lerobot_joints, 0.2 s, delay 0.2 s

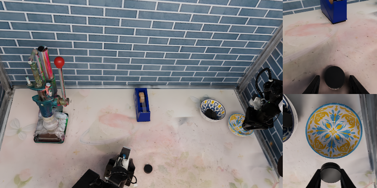R joints -17 131 124 -78 -3 1, 445 -437 112, 11 3 -99, -32 -95 -6, 33. L joints -35 117 29 63 -11 -4, 369 88 13, 85 -35 -40, -39 -92 -2, 52. Camera 3 194 888, 61 -19 -77, -12 -98 14
{"right_j1.pos": -16.9, "right_j2.pos": 130.5, "right_j3.pos": 124.2, "right_j4.pos": -78.1, "right_j5.pos": -3.2, "right_j6.pos": 0.7, "right_grip.pos": 35, "left_j1.pos": -34.9, "left_j2.pos": 116.8, "left_j3.pos": 29.5, "left_j4.pos": 63.1, "left_j5.pos": -11.3, "left_j6.pos": -4.3, "left_grip.pos": 54}

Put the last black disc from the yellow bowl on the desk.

{"right_j1.pos": -16.9, "right_j2.pos": 130.2, "right_j3.pos": 124.1, "right_j4.pos": -78.0, "right_j5.pos": -3.3, "right_j6.pos": 0.9, "right_grip.pos": 21, "left_j1.pos": -35.0, "left_j2.pos": 116.5, "left_j3.pos": 28.9, "left_j4.pos": 64.9, "left_j5.pos": -11.6, "left_j6.pos": -4.8, "left_grip.pos": 55}
